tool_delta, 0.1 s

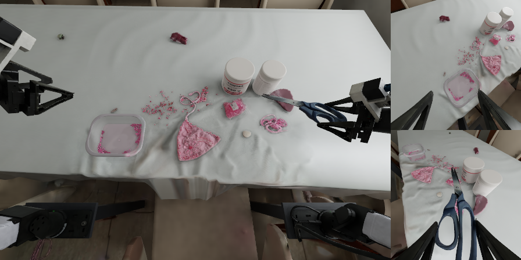R 352 393 199, -69 58 43, 51 -3 86, 62. L -321 294 223, 43 75 50, 81 -8 -58, 78. Camera 554, -1 93 37, 100 1 0

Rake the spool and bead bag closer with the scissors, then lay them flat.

R528486523507503500459 L506519513491503508499
